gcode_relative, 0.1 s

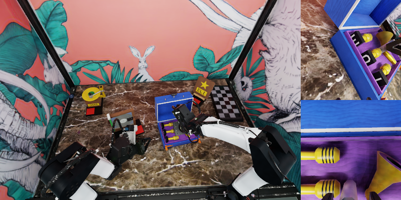R 322 -117 77, 47 6 -88, 14 -99 1, 34. L 265 59 71, 61 -71 -36, -38 -66 65, 27. Camera -86 54 827, 63 -3 -78, -6 -100 -1

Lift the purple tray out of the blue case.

T1 G91 G1 X0.3 Y-0.2 Z0.2 A0.0 B0.0 C0.0 S34.4
T2 G91 G1 X0.0 Y0.0 Z0.0 A0.0 B0.0 C0.0 S26.2
